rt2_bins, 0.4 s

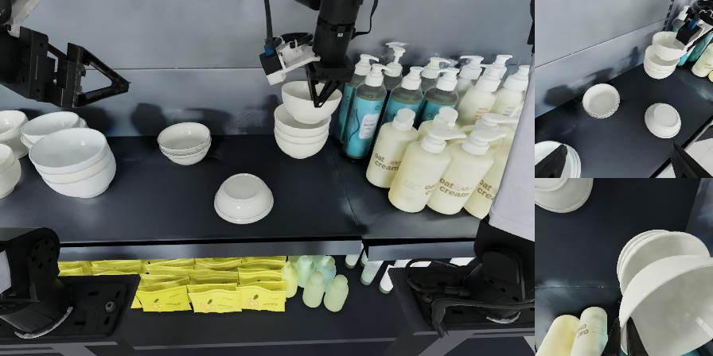R 314 -101 167, 13 6 -99, 98 11 14, 4. L 191 226 261, 71 -49 -50, -58 -82 -1, 91. Camera -168 11 393, 75 -3 -66, -3 -100 0

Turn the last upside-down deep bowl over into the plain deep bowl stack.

0 127 129 126 125 129 128 255 128 128 128 130 127 129 0
